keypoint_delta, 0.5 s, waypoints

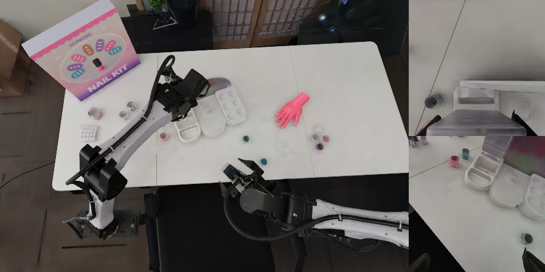R 79 747 116, -51 58 63, 66 -20 72, 91. L -102 748 376, -16 84 51, 94 -4 35, 66. Camera 898, -1 95 31, 100 1 0

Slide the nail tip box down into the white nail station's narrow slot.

R500502500497502497503499503 L500497505489499498510498505
